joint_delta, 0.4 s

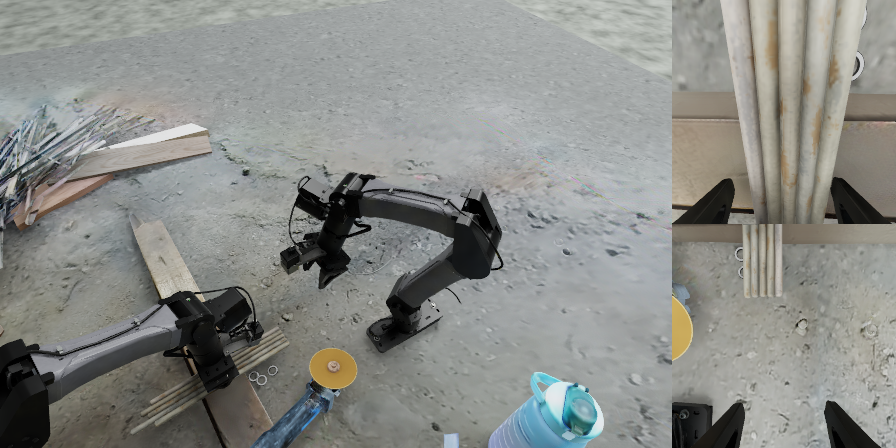R joints 30 67 57 -68 -22 -61, 155 -231 177, -3 43 -90, 100 7 1, 60. L joints -74 115 90 -65 -1 11, 107 41 77, 3 3 -100, -100 -7 -3, 72. Camera -294 -22 902, 58 -34 -74, -51 -86 0

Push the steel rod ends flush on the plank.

R500500500500500500501 L515389454460513511501
